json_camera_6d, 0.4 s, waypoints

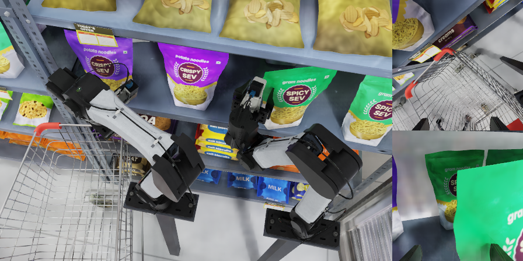R 181 -120 1065, 44 -80 41, 90 39 -20, 66. L -231 -30 1002, 3 12 99, 70 71 -10, 60. Camera 1095, 0 -45 -89
{"right": {"position": [0.181, -0.120, 1.065], "rotation": [-0.005, -0.456, -0.890, 0.899, 0.388, -0.204], "gripper": 0.066}, "left": {"position": [-0.231, -0.030, 1.002], "rotation": [0.715, -0.697, 0.063, 0.699, 0.708, -0.104], "gripper": 0.060}}

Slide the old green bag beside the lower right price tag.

{"right": {"position": [0.180, -0.166, 1.094], "rotation": [-0.007, -0.478, -0.879, 0.906, 0.369, -0.208], "gripper": 0.060}, "left": {"position": [-0.231, -0.030, 1.002], "rotation": [0.720, -0.691, 0.066, 0.694, 0.712, -0.105], "gripper": 0.060}}
